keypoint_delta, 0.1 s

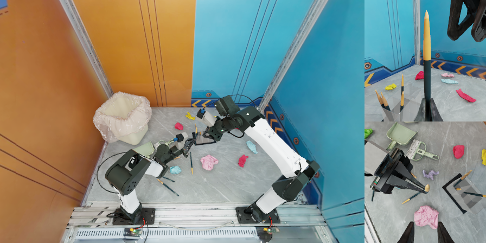R 111 586 420, -49 83 27, 49 1 87, 29. L 58 670 440, 84 -15 51, 52 -1 -86, 6. Camera 867, 0 76 65, 100 1 0

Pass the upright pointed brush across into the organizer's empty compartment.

R499502501498501496502501504 L499499500498498504503498495
